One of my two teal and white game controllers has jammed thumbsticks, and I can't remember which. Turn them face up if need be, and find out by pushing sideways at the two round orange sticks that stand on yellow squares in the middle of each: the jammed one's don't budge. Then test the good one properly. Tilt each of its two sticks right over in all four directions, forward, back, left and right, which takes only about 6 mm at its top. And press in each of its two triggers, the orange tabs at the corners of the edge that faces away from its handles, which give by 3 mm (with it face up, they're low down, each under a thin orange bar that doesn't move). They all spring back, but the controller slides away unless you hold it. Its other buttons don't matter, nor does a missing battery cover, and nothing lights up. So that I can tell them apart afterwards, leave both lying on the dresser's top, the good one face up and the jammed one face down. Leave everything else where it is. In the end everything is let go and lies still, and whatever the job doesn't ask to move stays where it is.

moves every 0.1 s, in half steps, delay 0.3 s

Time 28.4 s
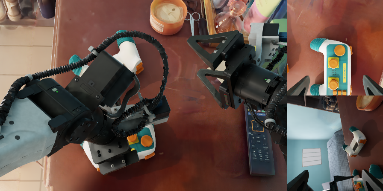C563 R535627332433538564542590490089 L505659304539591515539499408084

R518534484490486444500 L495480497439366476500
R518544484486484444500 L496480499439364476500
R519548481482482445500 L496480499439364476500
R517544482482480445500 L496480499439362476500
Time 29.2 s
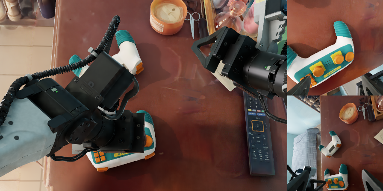C563 R541626332455566560582557499089 L504659303537592513592461511084

R517538475475470449500 L491484497495488542500
R518536477475470449500 L476492491495494550500
R519536475475470449500 L468492493497496556500
R515534476478478463500 L469490495500500557500
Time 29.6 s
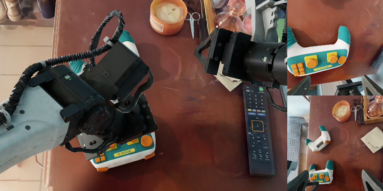C563 R544627332466578552593535508089 L509655305530594514589467531084

R509532476482486476500 L467488494500502557500
R506532479484492488500 L461490491498498545500
R499528484485494494500 L457492491498494532500
R497526484486496496500 L457494491497492524500
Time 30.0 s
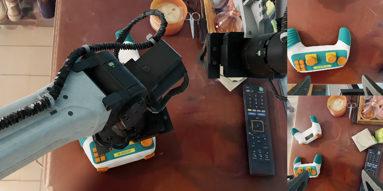C563 R547628331477586546597517517089 L510654306510599514595487528084

R496524487487498498500 L464494493499494517500
R496522489487498500500 L473492494499494515500
R497516490491498499500 L475492495500494513500
R498510494 L480494496499496509500
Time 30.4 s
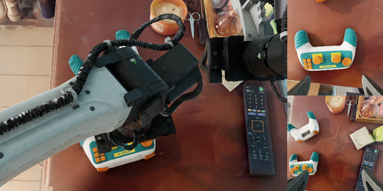C563 R547629330478588542597515518089 L508654305500599514596496528084

R497504497 L485498494498496507500
L490498495
L495498497
hold
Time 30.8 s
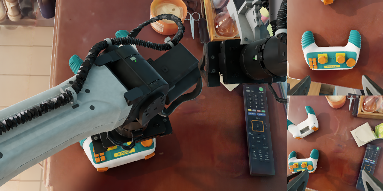C563 R547631329478589540597515519089 L506653305496599514596500529084

hold
hold
hold
L499520504
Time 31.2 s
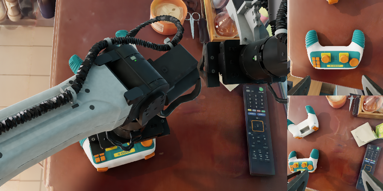C563 R547631329478589540597515519089 L505653304495599513595501530084

L496536506
L494548508
L492554507
L497548509
L498542513
L498538513
L495536512
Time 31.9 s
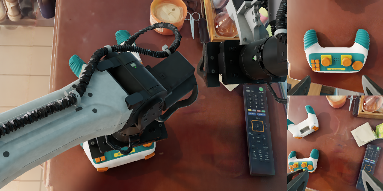C563 R547631329478589540597515519089 L504658304494599513595502530084

L495536510
L493536511
L493534511
L492528509
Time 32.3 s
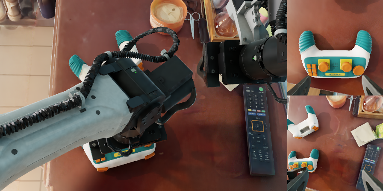C563 R547631329478589540597515519089 L505661305495599513595501531084

L494522506
L494518506
L493518504
L493518504
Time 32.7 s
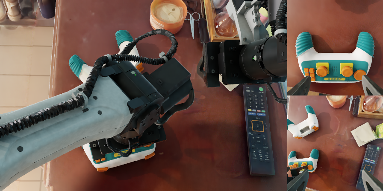C563 R547631329478589540597515519089 L505663305495599513595500531084

L493516504
L497510503
L501504502
hold
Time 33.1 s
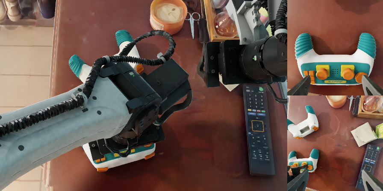C563 R547631329478589540597515519089 L504665306495599513595501530084

hold
hold
hold
hold
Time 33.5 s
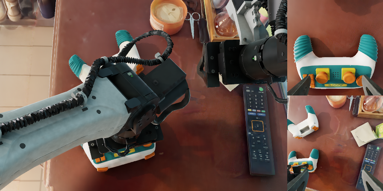C563 R547631329478589539597515519089 L504665306495599514595500530084

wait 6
L499500498500498500472
L499500498500498500472
L499500498500498500485
hold
hold
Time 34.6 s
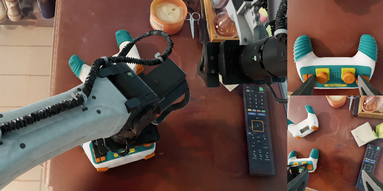C563 R547631329478589539597515519089 L504665306495599514595500530058

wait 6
L499502498500500500491
L499502498500500500491
L499502498500500500494
L501504497
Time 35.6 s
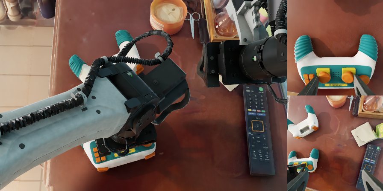C563 R547631329478589539597515519089 L504665306495599514595500530055

L501504497
hold
L499504498500500500507
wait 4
L499504498
hold
hold
L499504498500500500520
L499504498500500500520
L502500499500500500512
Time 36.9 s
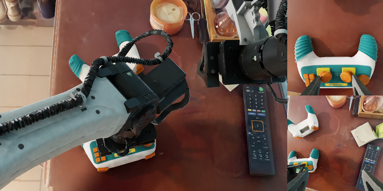C563 R547631329478589539597515519089 L504665306495599514595500530056

L508494504
L508494504
L506494504
L506470504
